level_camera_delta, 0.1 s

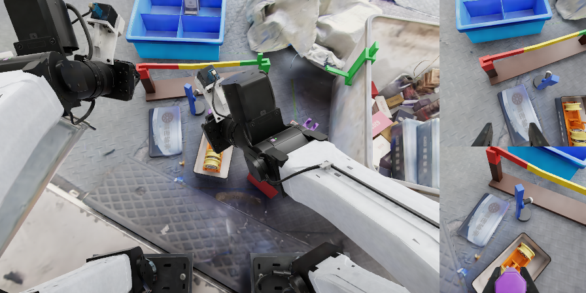R -14 449 258, -43 68 60, 82 1 57, 20. L -193 397 329, 15 73 66, 98 0 -22, 35. Camera 659, 0 92 39, 100 0 0

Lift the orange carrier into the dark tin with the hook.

R499497502503498500486 L500500500500500500501
